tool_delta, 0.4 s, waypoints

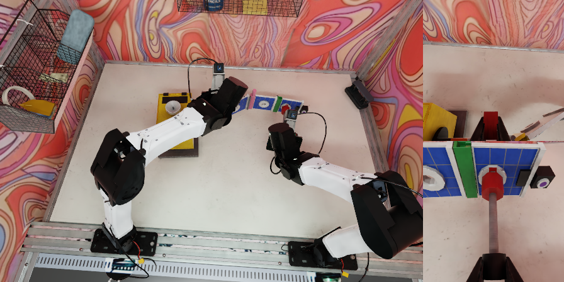R 247 760 450, 21 53 82, 97 -2 -24, 19. L 16 657 543, -4 51 86, 100 1 4, 11. Camera 853, 0 88 48, 100 0 0

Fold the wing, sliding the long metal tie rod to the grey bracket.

R494468486493499508481 L503502498499501499489
